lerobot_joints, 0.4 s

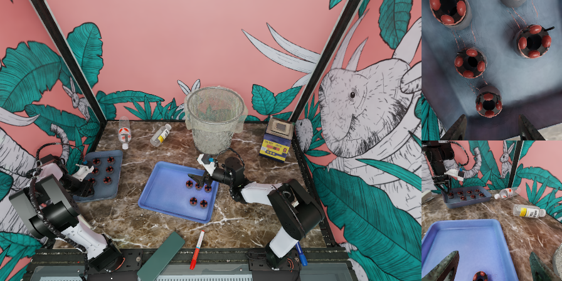R joints 34 95 38 45 -32 -10, 322 10 168, 41 90 -17, 91 -41 6, 79. L joints 36 99 65 -49 9 51, 265 496 53, 18 -5 -98, -20 -98 1, 54. Camera -125 -23 900, 63 -4 -77, -1 -100 4
{"right_j1.pos": 34.3, "right_j2.pos": 95.1, "right_j3.pos": 38.2, "right_j4.pos": 45.5, "right_j5.pos": -31.7, "right_j6.pos": -10.1, "right_grip.pos": 87, "left_j1.pos": 36.4, "left_j2.pos": 99.0, "left_j3.pos": 64.7, "left_j4.pos": -49.1, "left_j5.pos": 8.8, "left_j6.pos": 51.4, "left_grip.pos": 60}

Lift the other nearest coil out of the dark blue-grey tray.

{"right_j1.pos": 34.3, "right_j2.pos": 95.1, "right_j3.pos": 38.2, "right_j4.pos": 45.5, "right_j5.pos": -31.7, "right_j6.pos": -10.1, "right_grip.pos": 88, "left_j1.pos": 37.3, "left_j2.pos": 99.1, "left_j3.pos": 66.0, "left_j4.pos": -49.6, "left_j5.pos": 11.0, "left_j6.pos": 53.1, "left_grip.pos": 60}
